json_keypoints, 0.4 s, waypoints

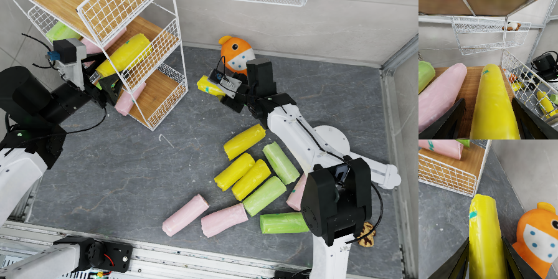R 536 10 79, 46 61 -64, 89 -34 31, 47. L 441 267 281, 86 -49 -14, -50 -87 0, 73. Camera 150 -3 723, 31 5 -95, 15 -99 0
{"right": {"points": [480.7, -63.7, 156.1, 506.1, 21.5, 68.9, 565.9, -1.5, 89.8]}, "left": {"points": [338.0, 326.1, 297.7, 418.1, 226.8, 280.7, 464.2, 307.7, 280.7]}}

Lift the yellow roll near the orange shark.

{"right": {"points": [477.0, -63.9, 176.0, 504.9, 22.9, 91.8, 560.5, 2.5, 112.7]}, "left": {"points": [337.9, 325.8, 298.1, 417.9, 226.3, 281.1, 464.3, 307.6, 281.0]}}
